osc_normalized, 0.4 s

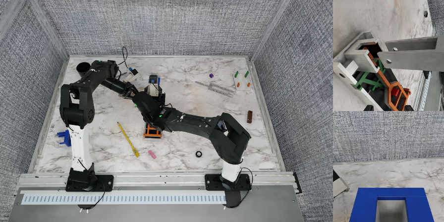R 375 22 213, 97 -5 -24, -6 -100 -3, 27. L 380 100 114, -21 -83 -51, -41 -40 82, 28. Camera -144 -15 923, 48 -2 -87, -1 -100 2

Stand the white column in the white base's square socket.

[0.001, 0.002, 0.001, 0.000, 0.000, 0.000, 1.00, 0.000, 0.000, 0.000, 0.000, 0.000, 0.000, 0.39]
